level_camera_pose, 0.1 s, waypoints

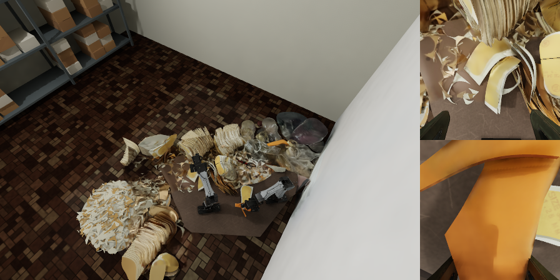R 367 1881 559, -5 100 8, -13 -9 99, 70. L -98 1652 821, -8 88 47, 99 1 16, 92. Camera 1973, 0 83 55, 100 0 0
R592970390495600508487491599070 L475913455492588547599501516092

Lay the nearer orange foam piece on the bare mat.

R592975376497600505490494599065
